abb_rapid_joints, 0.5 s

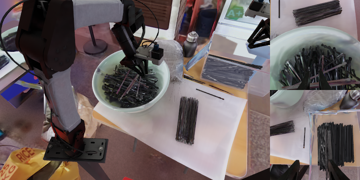R joints 17 100 97 -72 -30 -43, 333 -214 221, 8 54 -84, 90 -40 -18, 50. L joints -28 102 83 -71 30 91, 248 171 141, -24 -44 -87, -87 49 0, 17. Camera -185 172 574, 63 5 -78, 5 -100 -3
T_ROB_R: MoveAbsJ [16.6,100.1,96.9,-71.7,-29.9,-42.6], vmax, fine, tool0;
T_ROB_R: g_MoveTo 50.4;
T_ROB_L: MoveAbsJ [-28.2,102.4,83.1,-71.0,30.1,91.0], vmax, fine, tool0;
T_ROB_L: g_MoveTo 17.2;

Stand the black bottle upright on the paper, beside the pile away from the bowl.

T_ROB_R: g_MoveTo 50.3;
T_ROB_L: MoveAbsJ [-27.5,106.9,92.9,-60.0,37.2,70.7], vmax, fine, tool0;
T_ROB_L: g_MoveTo 17.5;
